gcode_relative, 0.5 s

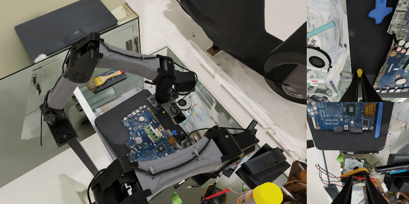R 305 -250 133, -2 10 -99, 100 8 -1, 28. L 365 31 44, -1 1 -100, -100 -9 1, 7. Camera 78 -343 872, 29 43 -85, 84 -55 0

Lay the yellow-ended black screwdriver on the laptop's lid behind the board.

T1 G91 G1 X0.0 Y0.0 Z0.0 A0.0 B0.0 C0.0 S27.3
T2 G91 G1 X1.0 Y0.0 Z1.4 A0.1 B-0.3 C0.0 S22.5
